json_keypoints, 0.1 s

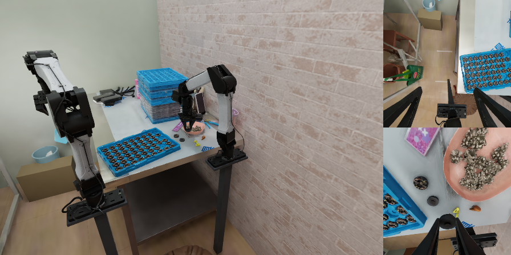R 273 -228 76, -2 -1 -100, -18 -98 1, 30. L 275 355 313, 47 0 -88, 2 -100 1, 95. Camera -662 256 652, 77 -42 -48, -48 -88 0
{"right": {"points": [276.0, -227.2, 196.4, 277.7, -203.7, 76.1, 268.9, -253.1, 76.8]}, "left": {"points": [219.0, 355.1, 418.7, 276.7, 297.9, 313.3, 274.1, 412.5, 312.0]}}

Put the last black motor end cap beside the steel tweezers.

{"right": {"points": [243.2, -196.4, 163.0, 246.4, -175.9, 42.8, 236.9, -217.9, 43.1]}, "left": {"points": [218.9, 355.1, 418.8, 276.6, 297.9, 313.5, 273.9, 412.4, 312.1]}}
